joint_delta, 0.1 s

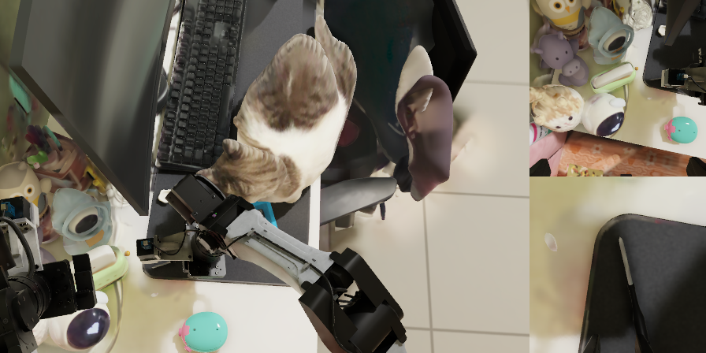R joints 38 129 99 -44 -15 -48, 366 109 30, 6 37 -93, 100 -4 5, 26. L joints 14 76 97 -83 7 11, 275 278 307, 48 -1 -88, 2 -100 2, 95. Camera -2 30 1101, 43 -7 -90, -15 -99 0

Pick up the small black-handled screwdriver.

R491510551467462411501
